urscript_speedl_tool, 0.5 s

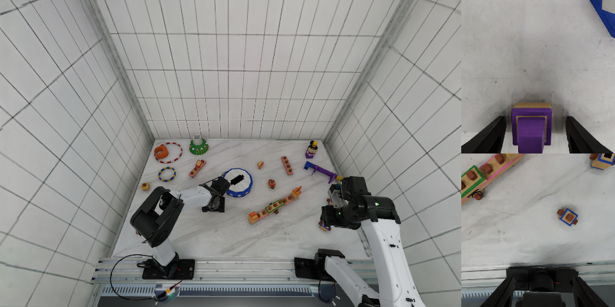R 376 693 262, 1 97 23, 100 1 -9, 55. L -75 879 397, 1 97 25, 100 0 -2, 55. Camera 893, 0 76 65, 100 0 0

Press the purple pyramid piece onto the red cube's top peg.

speedl(in_tool([0.000, 0.000, 0.000, 0.00, 0.00, 0.00]), a=5) # right
rq_move(101) # right
speedl(in_tool([-0.001, -0.001, 0.001, 0.00, 0.00, 0.00]), a=5) # left
rq_move(103) # left
